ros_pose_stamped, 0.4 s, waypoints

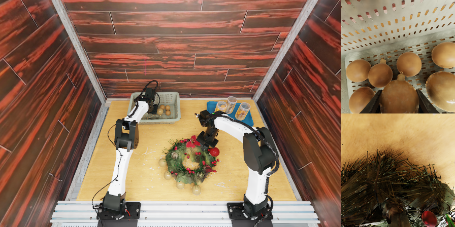R 296 -122 67, -18 17 -97, -61 -79 -3, 0. L 609 203 45, 52 2 -86, -18 -98 -13, 47. Camera -126 55 892, 64 1 -77, 0 -100 -1
right_pose: {position: {x: 0.2962, y: -0.1222, z: 0.0673}, orientation: {x: -0.939, y: 0.321, z: 0.112, w: 0.052}}
right_gripper: {position: 0.0000}
left_pose: {position: {x: 0.6088, y: 0.2027, z: 0.0454}, orientation: {x: -0.958, y: 0.104, z: -0.265, w: 0.041}}
left_gripper: {position: 0.0474}

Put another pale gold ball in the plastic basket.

right_pose: {position: {x: 0.2970, y: -0.1290, z: 0.0381}, orientation: {x: -0.941, y: 0.320, z: 0.109, w: 0.028}}
right_gripper: {position: 0.0006}
left_pose: {position: {x: 0.6075, y: 0.2024, z: 0.0450}, orientation: {x: -0.958, y: 0.105, z: -0.264, w: 0.039}}
left_gripper: {position: 0.0418}
